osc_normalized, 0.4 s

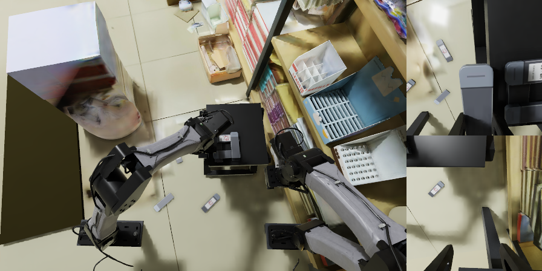R 179 -241 397, -3 -1 -100, 7 -100 0, 56. L 311 12 348, 17 -1 -99, -2 -100 1, 31. Camera 72 8 1158, 33 0 -94, 2 -100 0

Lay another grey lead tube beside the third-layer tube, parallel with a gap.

[-0.129, -0.123, -0.040, 0.003, 0.012, -0.011, -0.21, 0.027, -0.189, -0.004, 0.005, 0.042, 0.043, 1.00]
